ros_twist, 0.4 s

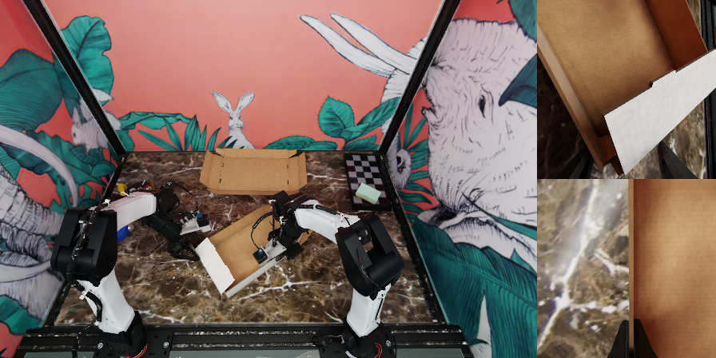R 234 -95 39, -18 27 -94, 81 58 1, 3. L 250 162 53, -28 -60 -75, -90 -11 42, 60. Camera -126 -58 870, 64 -1 -77, -1 -100 0

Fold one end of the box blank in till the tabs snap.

right_twist: {linear: {x: 0.000, y: 0.000, z: 0.000}, angular: {x: 0.00, y: 0.00, z: 0.00}}
right_gripper: {position: 0.000}
left_twist: {linear: {x: 0.000, y: 0.000, z: 0.000}, angular: {x: 0.02, y: -0.01, z: 0.00}}
left_gripper: {position: 0.060}
